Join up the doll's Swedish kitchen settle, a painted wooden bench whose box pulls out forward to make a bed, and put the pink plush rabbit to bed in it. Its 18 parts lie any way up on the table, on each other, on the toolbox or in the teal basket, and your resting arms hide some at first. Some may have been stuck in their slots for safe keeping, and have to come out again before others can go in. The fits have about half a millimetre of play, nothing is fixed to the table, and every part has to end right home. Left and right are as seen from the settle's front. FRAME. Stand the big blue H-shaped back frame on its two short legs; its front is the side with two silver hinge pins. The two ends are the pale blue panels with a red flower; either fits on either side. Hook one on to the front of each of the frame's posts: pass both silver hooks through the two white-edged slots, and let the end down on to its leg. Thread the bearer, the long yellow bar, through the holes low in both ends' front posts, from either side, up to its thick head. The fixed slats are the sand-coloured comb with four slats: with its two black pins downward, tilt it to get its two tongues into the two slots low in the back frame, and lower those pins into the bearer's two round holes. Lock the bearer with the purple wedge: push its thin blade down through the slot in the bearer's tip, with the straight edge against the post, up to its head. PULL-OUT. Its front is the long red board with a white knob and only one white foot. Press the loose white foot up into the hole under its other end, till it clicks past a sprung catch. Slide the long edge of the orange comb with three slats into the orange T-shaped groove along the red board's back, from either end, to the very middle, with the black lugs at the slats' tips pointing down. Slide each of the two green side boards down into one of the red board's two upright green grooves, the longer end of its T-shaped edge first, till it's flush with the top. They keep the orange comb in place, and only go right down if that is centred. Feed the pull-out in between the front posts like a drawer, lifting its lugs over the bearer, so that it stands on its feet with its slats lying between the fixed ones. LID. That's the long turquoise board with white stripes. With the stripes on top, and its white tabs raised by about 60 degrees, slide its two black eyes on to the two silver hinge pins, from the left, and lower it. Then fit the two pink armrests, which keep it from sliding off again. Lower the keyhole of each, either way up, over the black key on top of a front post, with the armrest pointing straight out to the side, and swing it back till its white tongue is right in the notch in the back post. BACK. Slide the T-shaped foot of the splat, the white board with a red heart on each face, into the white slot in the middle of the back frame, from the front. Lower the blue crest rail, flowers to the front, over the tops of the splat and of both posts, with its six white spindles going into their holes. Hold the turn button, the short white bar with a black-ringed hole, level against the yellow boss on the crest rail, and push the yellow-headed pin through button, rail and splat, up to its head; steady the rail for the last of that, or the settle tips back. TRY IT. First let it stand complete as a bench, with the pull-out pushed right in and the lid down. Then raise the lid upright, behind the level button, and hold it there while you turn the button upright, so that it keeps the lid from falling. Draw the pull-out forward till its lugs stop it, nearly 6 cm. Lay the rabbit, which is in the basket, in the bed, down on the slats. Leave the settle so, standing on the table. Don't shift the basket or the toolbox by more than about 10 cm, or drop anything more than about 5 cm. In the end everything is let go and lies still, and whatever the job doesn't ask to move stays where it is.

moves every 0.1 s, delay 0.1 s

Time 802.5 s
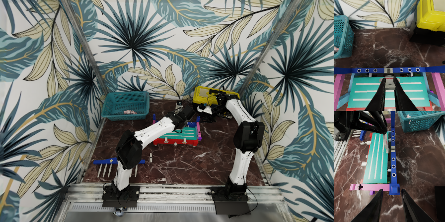C550 R561681386431572502506503600041 L521677384504572569600499495018

R493501505503500500500
R493500505504500500500
R493501505503500500500
R494500504503500500500
R495497505504500500500
